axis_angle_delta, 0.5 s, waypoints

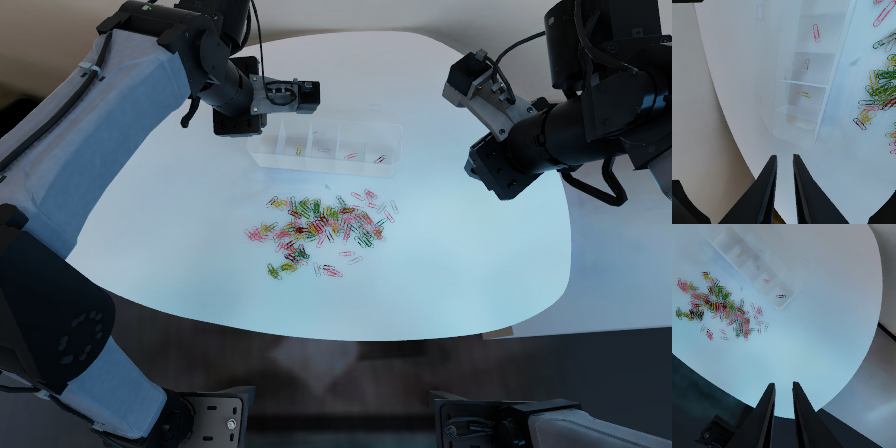R 333 -169 208, 32 20 -92, 65 -76 6, 20. L 455 143 143, 39 -9 -92, -92 -5 -39, 19. Camera 94 3 612, 35 2 -94, 3 -100 -1

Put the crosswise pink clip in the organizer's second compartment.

right position: -2.1 14.5 -9.0; rotation: -0.08 -0.13 0.99 45.6; gripper: 2.0
left position: -5.3 11.5 3.0; rotation: -0.02 -0.13 0.99 14.5; gripper: 2.0
